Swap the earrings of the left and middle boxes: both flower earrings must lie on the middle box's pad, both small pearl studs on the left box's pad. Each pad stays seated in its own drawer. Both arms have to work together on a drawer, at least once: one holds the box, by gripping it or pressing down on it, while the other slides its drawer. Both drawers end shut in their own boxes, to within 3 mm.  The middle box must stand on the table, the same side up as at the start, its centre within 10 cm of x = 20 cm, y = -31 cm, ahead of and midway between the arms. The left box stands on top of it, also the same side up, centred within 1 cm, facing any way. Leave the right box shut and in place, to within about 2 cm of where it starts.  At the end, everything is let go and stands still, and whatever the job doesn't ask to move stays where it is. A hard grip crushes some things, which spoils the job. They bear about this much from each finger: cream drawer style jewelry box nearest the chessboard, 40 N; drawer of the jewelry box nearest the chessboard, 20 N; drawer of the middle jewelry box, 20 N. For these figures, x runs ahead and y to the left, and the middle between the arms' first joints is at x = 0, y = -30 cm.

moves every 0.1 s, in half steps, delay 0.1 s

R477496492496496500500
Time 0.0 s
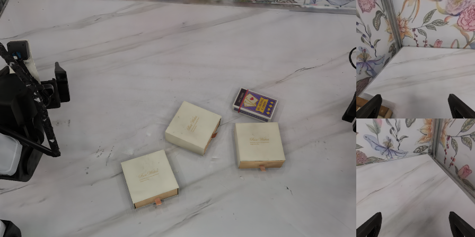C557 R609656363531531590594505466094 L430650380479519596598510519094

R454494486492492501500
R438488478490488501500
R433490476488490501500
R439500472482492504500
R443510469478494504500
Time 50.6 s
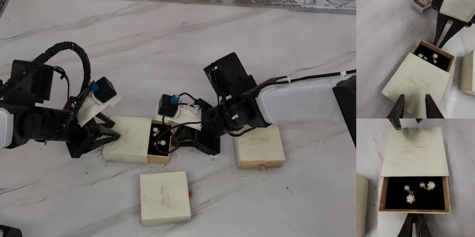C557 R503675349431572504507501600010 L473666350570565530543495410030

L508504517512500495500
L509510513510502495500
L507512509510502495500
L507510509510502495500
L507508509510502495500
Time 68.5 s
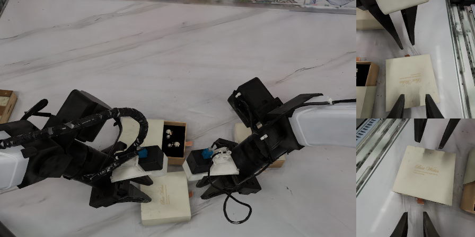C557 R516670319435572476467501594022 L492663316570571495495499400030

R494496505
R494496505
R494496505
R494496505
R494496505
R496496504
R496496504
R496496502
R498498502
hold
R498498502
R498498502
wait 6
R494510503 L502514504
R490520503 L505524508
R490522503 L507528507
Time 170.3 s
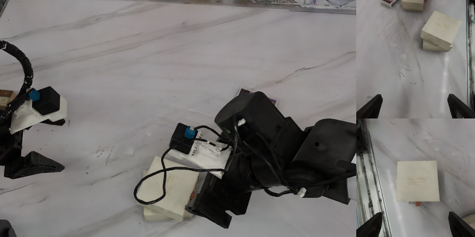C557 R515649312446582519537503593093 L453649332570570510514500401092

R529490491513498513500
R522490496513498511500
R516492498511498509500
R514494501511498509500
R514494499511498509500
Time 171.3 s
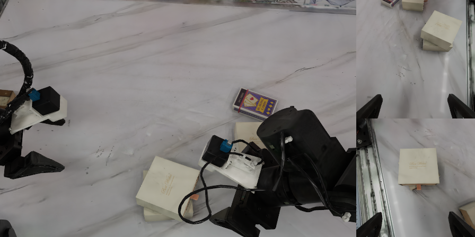C557 R522649309441578521536503593093 L453649332570570510514500401092

R501494506510498503500
R501494506510498503500
R501494506510498503500
R501494506510498503500
R501494506508498503500
R501494506508498503500
R501496506508500503500
R500496504508500503500
R498496504508500503500
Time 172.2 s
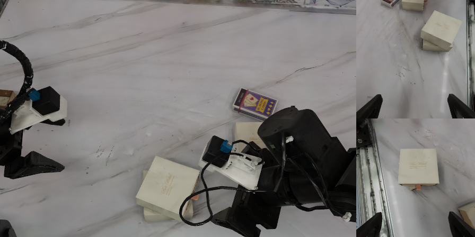C557 R523649309440578521536502593093 L453649332570570510514500401092

R499494506508500503500
R499494506508500503500
R499494506508500503500
R499496506506500503500
R498496504506500503500
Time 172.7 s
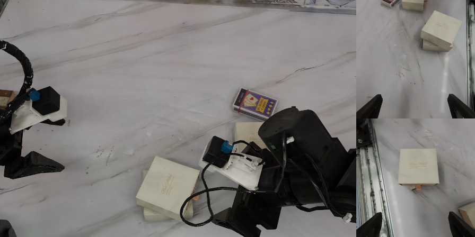C557 R523649309440577521536502593093 L453649332570570510514500401092

R498494504506500503500
R498496504506500503500
R498496504506500503500
R499494506506500503500
R498496504506500503500
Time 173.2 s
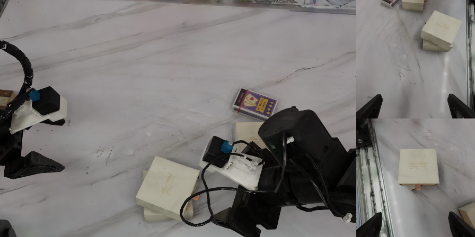C557 R523649309440577521536502593093 L453649332570570510514500401092

R498494504508500503500
R498494504506500503500
R498496504506500503500
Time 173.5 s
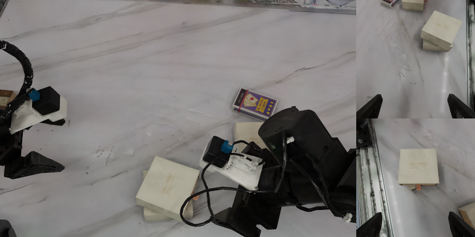C557 R523649309440577521536502593093 L453649332570570510514500401092

done
